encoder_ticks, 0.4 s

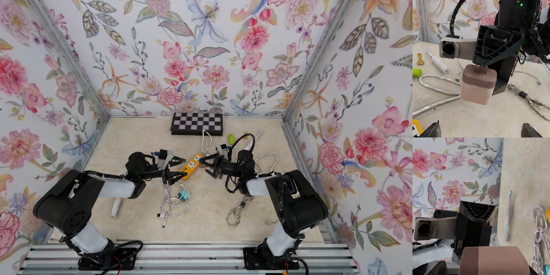R joints 18 100 35 58 -58 80, 322 -48 153, 24 97 -7, 4 -8 -100, 59. L joints -21 101 35 61 59 -3, 305 32 154, 17 -98 -5, -98 -17 12, 67. Camera -57 -57 796, 63 -1 -77, 0 -100 1
2258,3186,2444,2704,1393,2961,59,1809,3201,2441,2745,2722,2017,67

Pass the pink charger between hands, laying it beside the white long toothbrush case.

2080,3045,2510,2175,1495,2470,18,1817,2962,2452,2161,2549,1905,42
